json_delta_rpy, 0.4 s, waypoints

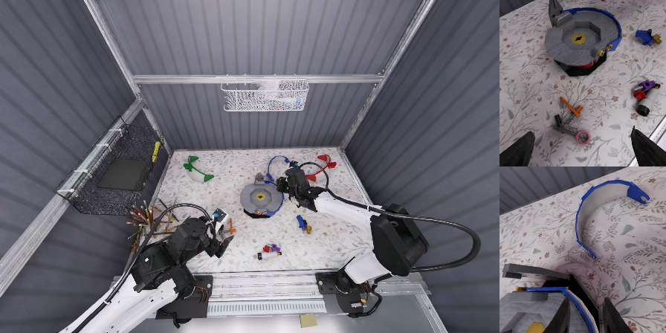R 402 -102 118, 75 22 -63, -2 -94 -35, 31. L 155 158 179, 57 -50 -65, -68 -74 -2, 89. Camera -59 56 792, 64 -1 -77, -2 -100 -1

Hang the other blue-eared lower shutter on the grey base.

{"right": {"position": {"x": 79.1, "y": 6.7, "z": -0.7}, "rotation": {"roll": 8.3, "pitch": -1.3, "yaw": -12.7}}, "left": {"position": {"x": -1.5, "y": -4.2, "z": -0.9}, "rotation": {"roll": -1.8, "pitch": 0.1, "yaw": -1.1}, "grip": 1.00}}
